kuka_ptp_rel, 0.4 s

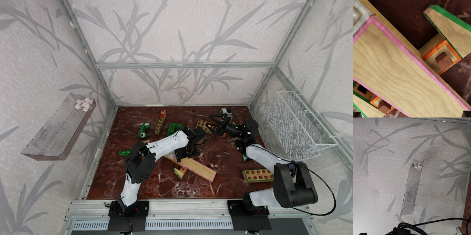R joints 8 82 42 52 -60 94, 343 -114 305, 37 92 11, 13 6 -99, 80. L joints -51 115 95 -69 2 -67, 239 -1 91, -1 -4 -100, 27 -96 3, 83. Camera -116 56 886, 64 0 -77, -1 -100 -1

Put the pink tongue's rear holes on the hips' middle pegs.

R: GRIP(79.6)
L: PTP_REL {A1 -1.37, A2 0.33, A3 0.94, A4 0.31, A5 1.45, A6 29.32}
L: GRIP(84.3)
